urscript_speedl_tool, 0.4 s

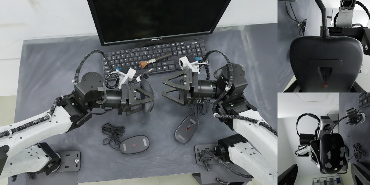R 83 619 217, -99 7 8, 7 100 -7, 89. L 28 642 179, 98 19 0, 19 -98 10, 62. Camera 821, 0 95 31, 100 0 0

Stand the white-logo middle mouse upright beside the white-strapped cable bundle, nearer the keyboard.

speedl(in_tool([-0.013, 0.001, 0.024, 0.06, -0.05, -0.02]), a=5) # right
rq_move(0) # right
speedl(in_tool([0.013, 0.009, -0.007, -0.11, 0.00, 0.01]), a=5) # left
rq_move(123) # left
